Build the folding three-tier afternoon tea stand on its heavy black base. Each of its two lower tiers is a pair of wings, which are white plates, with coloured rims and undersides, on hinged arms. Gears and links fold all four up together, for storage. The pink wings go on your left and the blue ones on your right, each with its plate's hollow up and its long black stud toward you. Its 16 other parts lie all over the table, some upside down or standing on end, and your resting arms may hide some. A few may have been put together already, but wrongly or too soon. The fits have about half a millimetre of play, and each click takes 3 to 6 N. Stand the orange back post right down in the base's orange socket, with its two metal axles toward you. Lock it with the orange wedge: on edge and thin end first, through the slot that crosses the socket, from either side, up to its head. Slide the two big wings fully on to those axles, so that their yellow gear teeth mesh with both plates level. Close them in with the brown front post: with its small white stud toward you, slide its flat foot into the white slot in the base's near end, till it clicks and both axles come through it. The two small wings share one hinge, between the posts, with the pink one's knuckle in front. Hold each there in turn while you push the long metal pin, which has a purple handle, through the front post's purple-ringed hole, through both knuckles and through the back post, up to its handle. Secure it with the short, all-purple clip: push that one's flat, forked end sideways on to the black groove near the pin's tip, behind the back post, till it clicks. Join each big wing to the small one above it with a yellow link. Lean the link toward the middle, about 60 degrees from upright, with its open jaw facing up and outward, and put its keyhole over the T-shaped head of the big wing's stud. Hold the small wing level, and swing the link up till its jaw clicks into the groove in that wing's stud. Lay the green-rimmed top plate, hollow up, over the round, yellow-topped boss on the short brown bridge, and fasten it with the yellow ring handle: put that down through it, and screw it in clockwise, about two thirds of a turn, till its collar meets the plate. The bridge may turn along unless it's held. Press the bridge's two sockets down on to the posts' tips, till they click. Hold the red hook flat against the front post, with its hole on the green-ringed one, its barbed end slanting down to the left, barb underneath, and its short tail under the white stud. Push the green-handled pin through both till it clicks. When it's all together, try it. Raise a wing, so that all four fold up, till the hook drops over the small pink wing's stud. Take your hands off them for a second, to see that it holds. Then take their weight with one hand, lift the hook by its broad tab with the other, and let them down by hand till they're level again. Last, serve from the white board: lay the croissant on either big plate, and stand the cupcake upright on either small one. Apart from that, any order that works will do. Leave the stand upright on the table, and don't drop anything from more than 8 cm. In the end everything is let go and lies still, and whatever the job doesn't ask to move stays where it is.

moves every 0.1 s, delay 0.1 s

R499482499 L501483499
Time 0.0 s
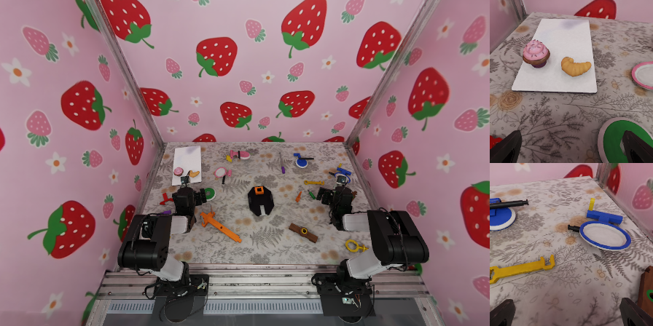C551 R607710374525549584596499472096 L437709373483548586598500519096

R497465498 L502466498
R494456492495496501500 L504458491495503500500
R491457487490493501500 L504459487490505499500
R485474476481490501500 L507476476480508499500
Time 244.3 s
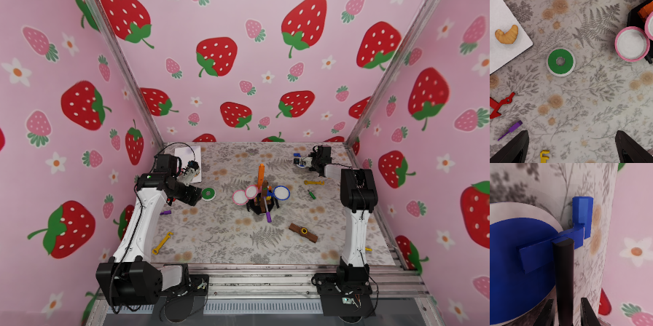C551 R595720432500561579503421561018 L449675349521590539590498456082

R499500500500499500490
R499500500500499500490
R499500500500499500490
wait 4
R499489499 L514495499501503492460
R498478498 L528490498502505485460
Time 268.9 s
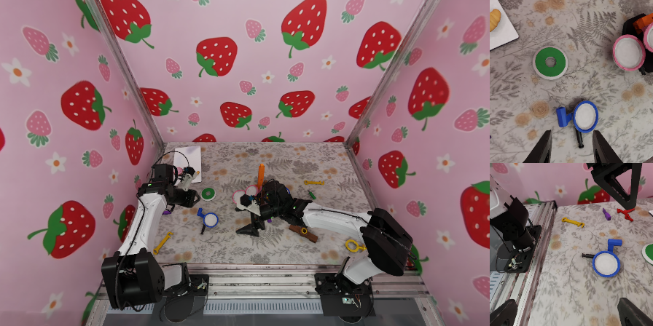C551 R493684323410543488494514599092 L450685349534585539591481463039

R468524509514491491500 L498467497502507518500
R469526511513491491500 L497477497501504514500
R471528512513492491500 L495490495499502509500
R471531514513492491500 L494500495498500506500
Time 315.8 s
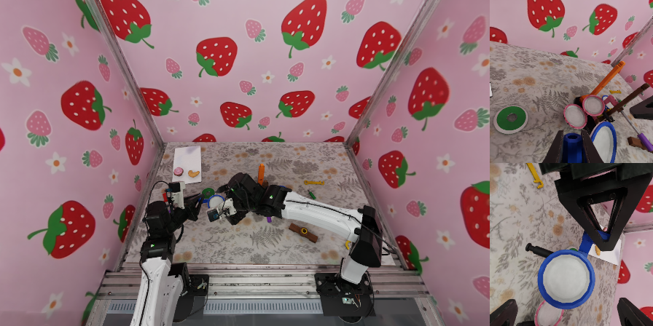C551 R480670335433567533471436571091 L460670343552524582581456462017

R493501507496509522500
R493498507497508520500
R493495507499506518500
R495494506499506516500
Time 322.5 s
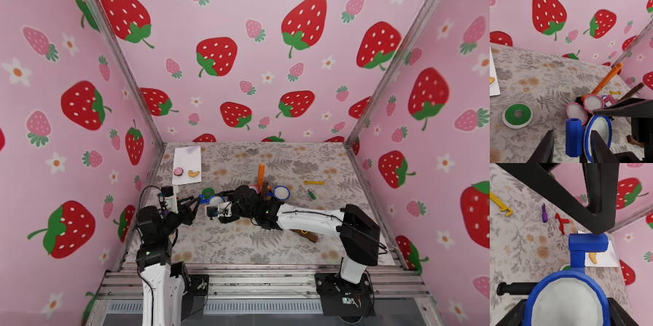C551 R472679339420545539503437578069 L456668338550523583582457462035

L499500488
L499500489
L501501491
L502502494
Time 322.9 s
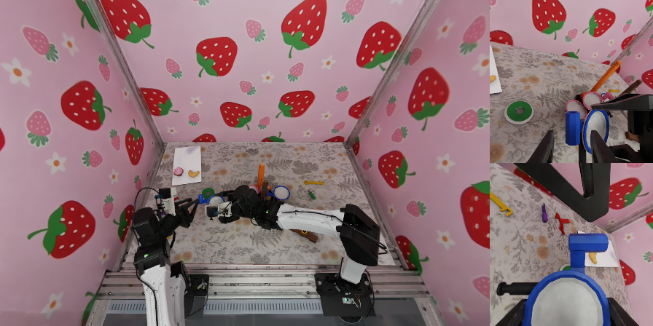C551 R472679339420545539503437578069 L455667336551523583582457462035

L502502496
L502501497
L501501497
L501500497
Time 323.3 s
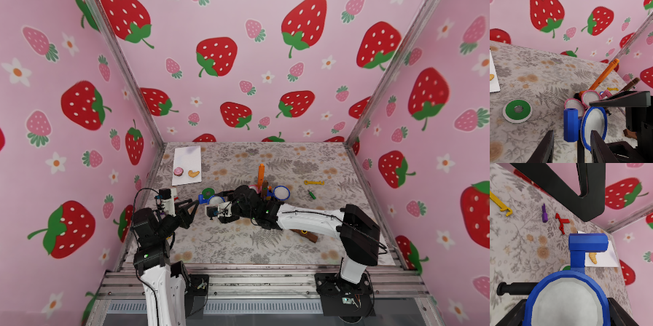C551 R472679339420545539503437578069 L455667335552524582581457461035

L500500498
hold
hold
hold
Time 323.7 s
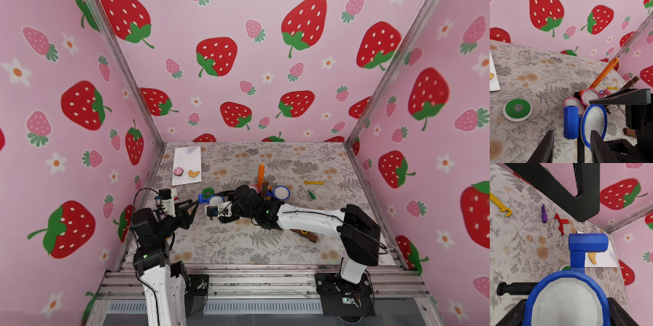C551 R472678339420545540503437578069 L455667335552524582581457461035

hold
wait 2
R506489505497499504490
R511476511495499508490
R517465514493499511490
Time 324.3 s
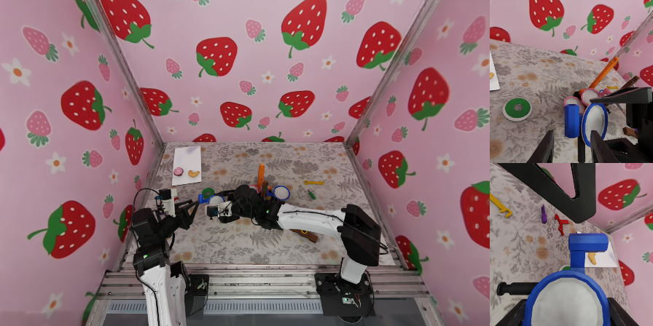C551 R473677340419544539503437578069 L455667335552524582581457461035

R519459515492498513490
R516464509491496512490
R515467504491494512490
R516467502490493512490
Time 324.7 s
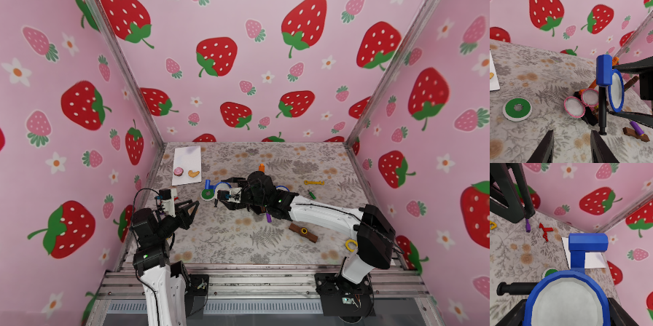C551 R480664346415536539512441580069 L455667335552524582581457461035

R518464502491493512490
R513472500492494509490
R513471498493494509490
R515470497493493510490
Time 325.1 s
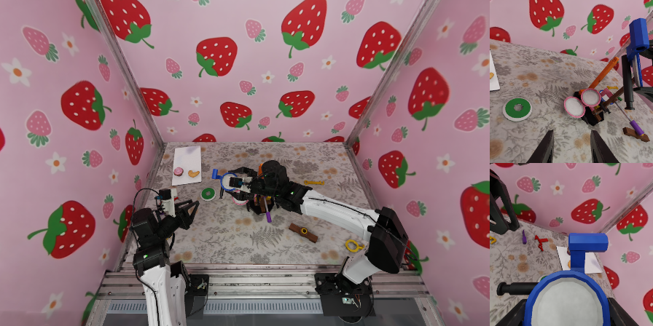C551 R487654349411528535516447583069 L455667335552524582581457461035

R520463498493493511490
R516468499494494509490
R517468496494493509490
R517469494494492509490
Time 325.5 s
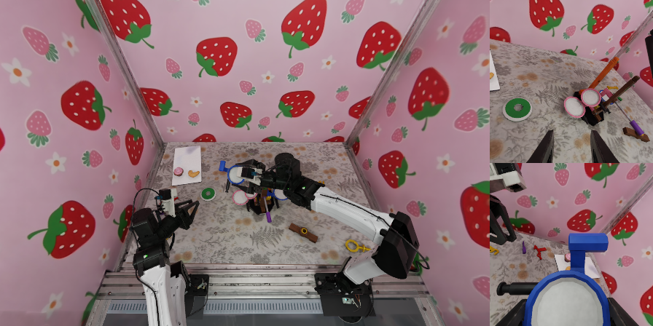C551 R493645350407521531518452586069 L455667335552524582581457461035

R522464493494492510490
R518469494495494508490
R519468491496493508490 L514504499499497498500
R520469489496492507490 L527508497498495496500
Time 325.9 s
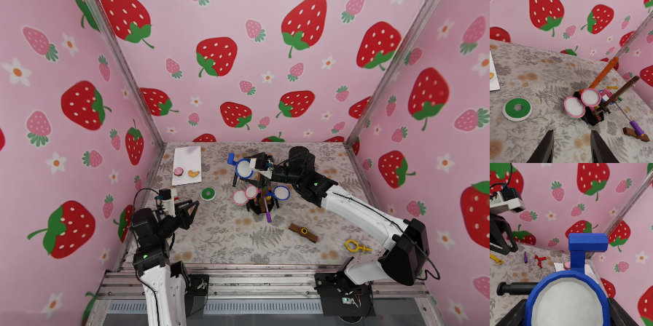C551 R501636350405514528519456588069 L456667335552524582581457461035

R524466488495491508490 L537513496496493494500
R520472491496493506490 L517517502494488494500
R520472488497492506490 L509521509492481494500
R522473485497491505490 L509521512492477494500
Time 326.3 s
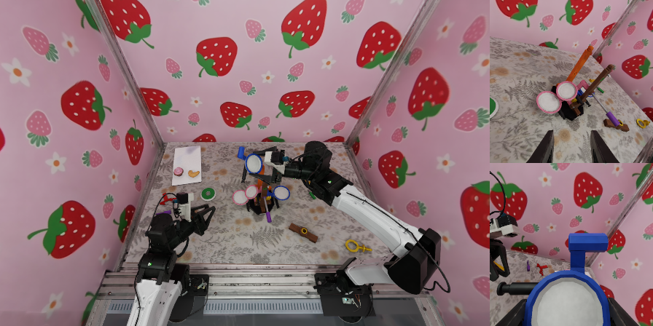C551 R508627348403507523518459589069 L471668330559523577576453455035

R527472484496490505490 L523521506493480493500
R522477487496492504490 L509516510495479494500
R518492494498492501490 L504517515495474495500
R516510503498493497490 L507516515496474494500
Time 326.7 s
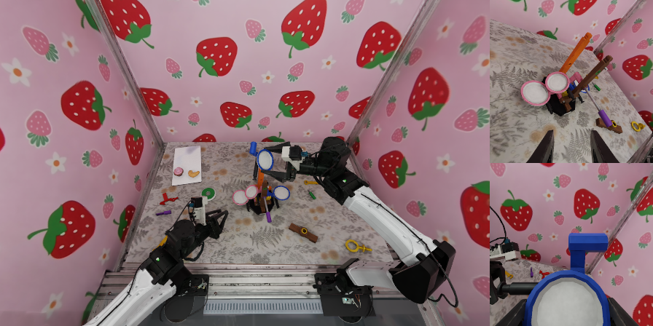C551 R517619345402502519516459590069 L482673328557527578576447463035

R518523511499493494490 L522518508496479493500
R514523511499495494490 L512515508498481494500
R508533513499494493490 L511511508499480492500
R506541517498494492490 L515508506499480491500
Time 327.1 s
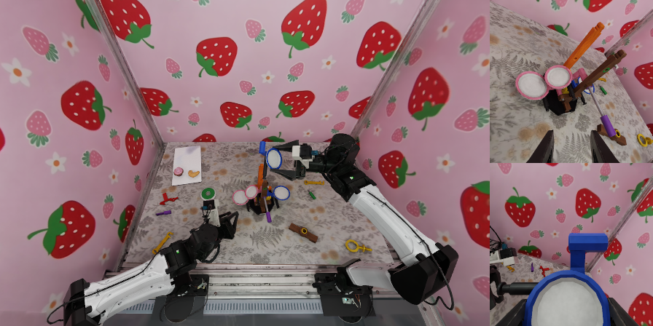C551 R524621348401504516513456589069 L491679329548532582579444475035

R507550522498495491490 L526512502498483491500
R506544519497497492490 L519508503499485492500
R507545516497496493490 L519498504500484489500
R509545515498495493490 L522495503501484487500
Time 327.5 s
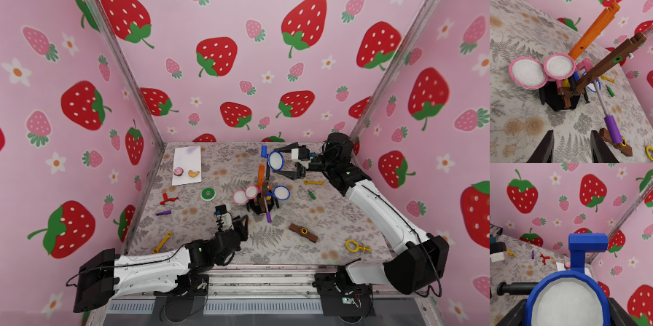C551 R526630353402510515509454588069 L501686329540536584580442486035

R513550518498495493490 L532500500499485488500
R510545515496495494490 L521504500499487491500
R511545511496495496490 L516505499499488492500
R514545509497494497490 L517502500500487492500
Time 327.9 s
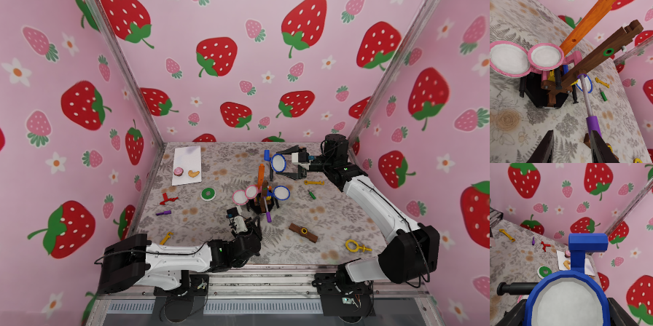C551 R531640359402515515505451587069 L512688328536536586576436495035

R518549511497494497490 L524507498499488494500
R513542509496494497490 L516507498499490496500
R514542506496494499490 L508507499500490497500
R517541503497493500490 L504507499500491499500
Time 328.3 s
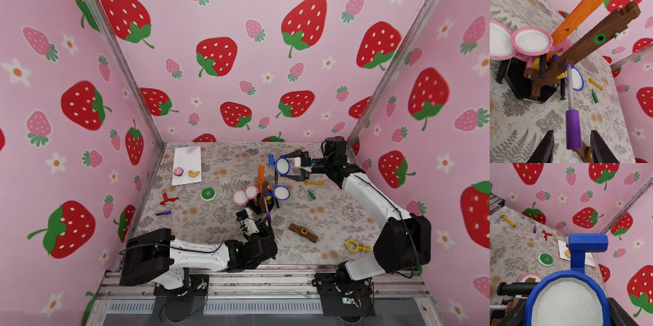C551 R536651363403519514502449586069 L522689328533535587571429502035

R522545505497494502490 L507510498500491500500
R517539503495495502490 L503509497500493502500
R517539500495495503490 L496507498501494503500
R520536498496494505490 L490505499502495504500
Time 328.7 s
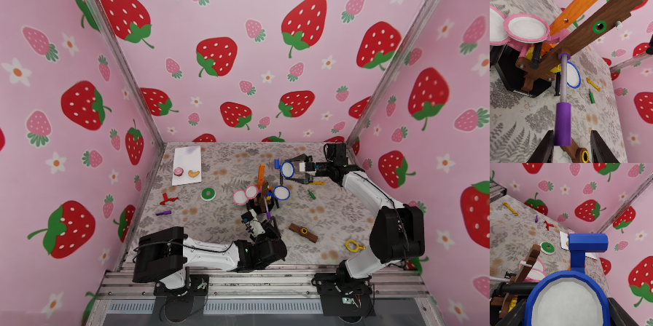C551 R543661366403520514501447585069 L527690327531536588567426507035

R525541499497495507490 L489505499503495505500
R521536498495496507490 L490504499503496505500
R518535496493496507490 L490505499503496505500
R517534496492497508490 L491504500502497505500
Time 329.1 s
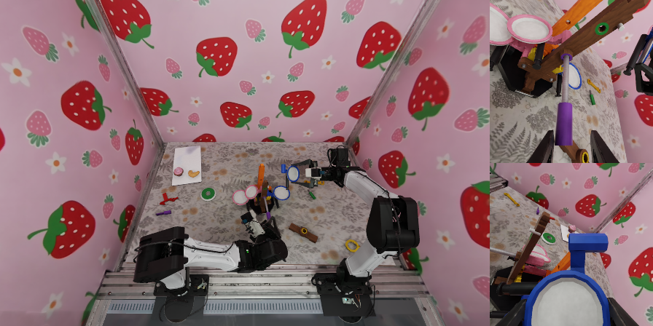C551 R551671368403518514502445583069 L527690327529536589567426507035

R518534497491497509490 L493504500502498504500
R505528498485497504490 L495503500501499503500
R488520496479496500490 L497503500
R475512495475495496490 L498503500
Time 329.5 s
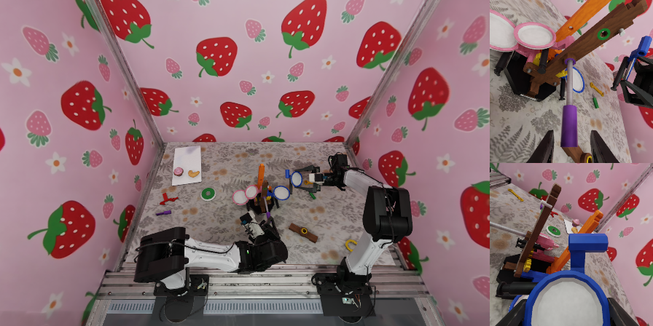C551 R556681369402518513502449586069 L525690327526535590569428508035

R470513495471495492490 L498503500
R472518495467497488490 L498503499
R475523493465499486490 L499503499
R477524489465500485490
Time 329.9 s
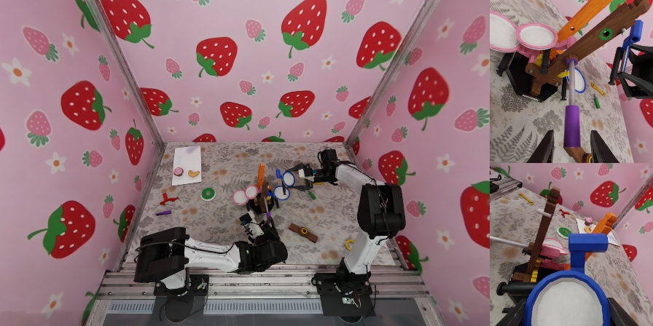C551 R546681369404527504493463592069 L524691327526535590570429508035

R479523488467501485490
R486520490472501489490
R489521492476502490490
R491522494478502492490
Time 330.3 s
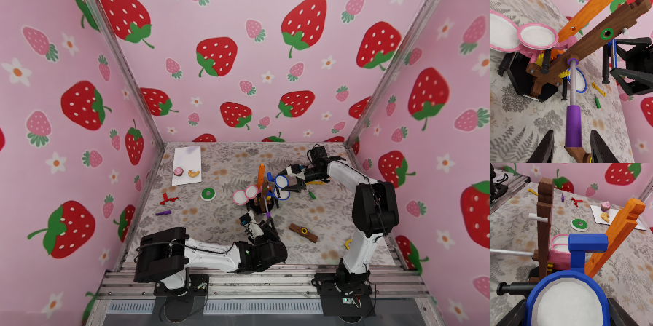C551 R540684367408540497489482598069 L524691327526535590570429508035

R491520494481501493490
R492519495484500496490
R494518497487500498490
R495518498488501499490
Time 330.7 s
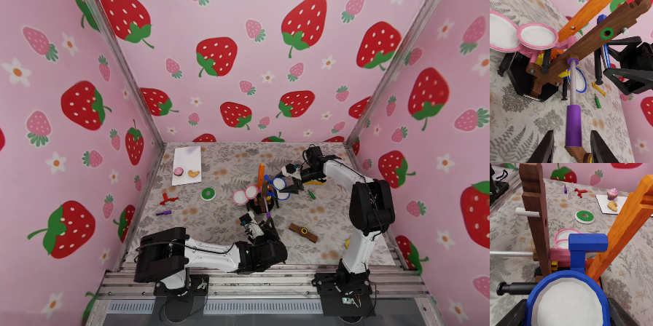C551 R538687367411545494489491599069 L524691327526535590570429508035

R494518499489500500490
R493518499490500500490
R494517498490500500490
R496514497491500500490
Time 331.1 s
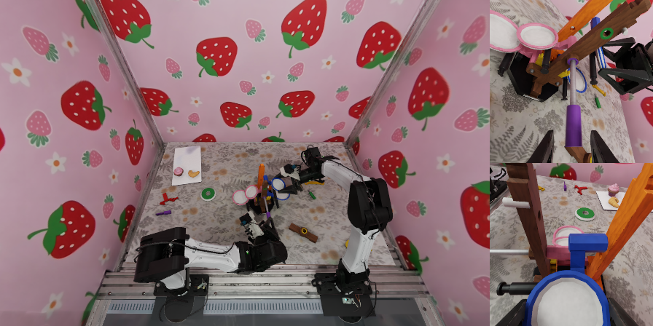C551 R537689367411546494489493599069 L524691327526535590570429508035

R497512496491500500490
R497512495491500501490
R497512495491500501490
R497512494490499501490
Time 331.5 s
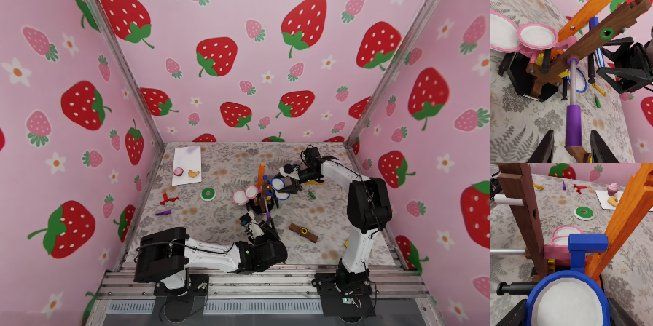C551 R537690368411546494490493599069 L524691327526535590570429508035

R497511494491499501490
R498506494493499501490
R498498496497500502490
R499494498
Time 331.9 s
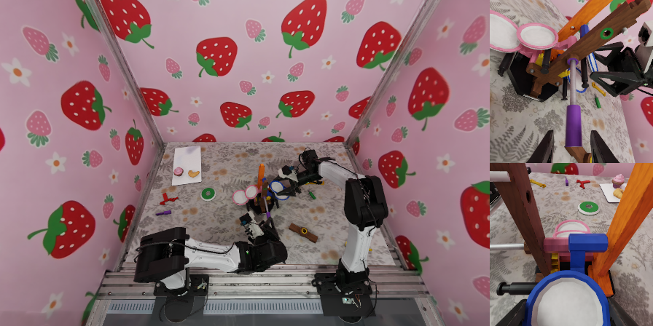C551 R537694367412547491489500599069 L524691327526535590570429508035

R499495499
R499495499
R500496499
R500497500
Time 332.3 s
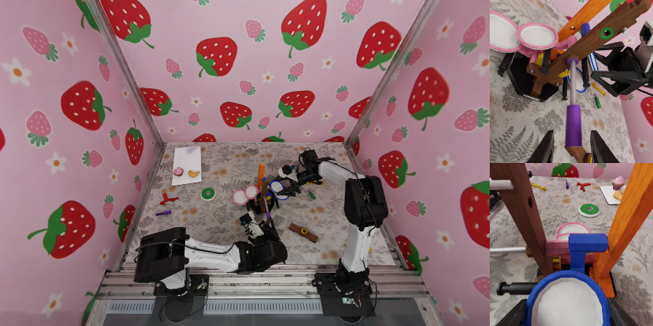C551 R536694367411545490490501599069 L524691327526535590570429508035

R500498500
R500498500
hold
R500498500
R500497501
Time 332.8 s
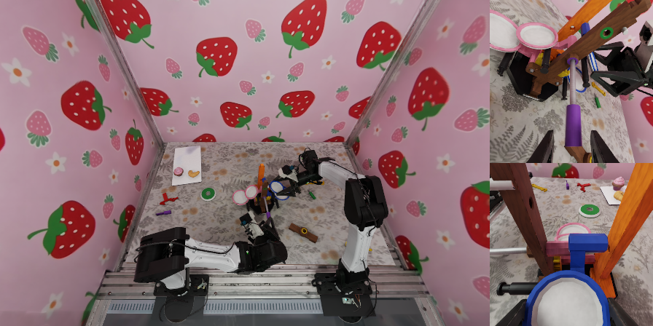C551 R536694366411545490490502599069 L525691327526535590570429508035

R500497501
R500498501
hold
hold
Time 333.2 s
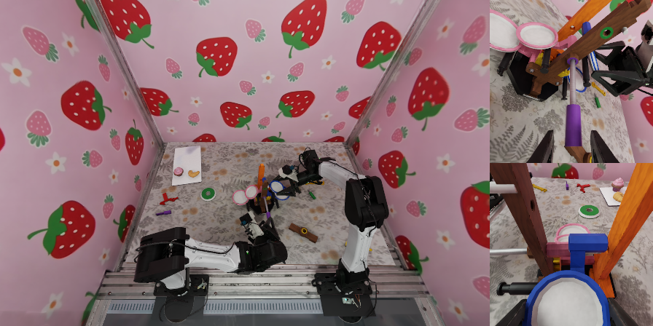C551 R536693366411545490490501599069 L525691327526535590570429508035

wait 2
L501502506500499500506
L503503511500498501506
L503504513
L503501514
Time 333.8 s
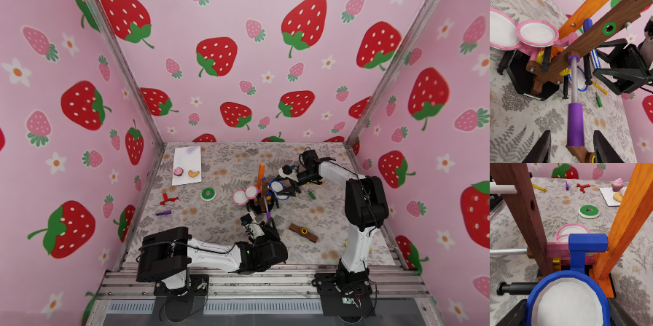C551 R536693367411545490490501599069 L525693328526536590571430508041

L505496513
L506495512
L506496512
L506496513
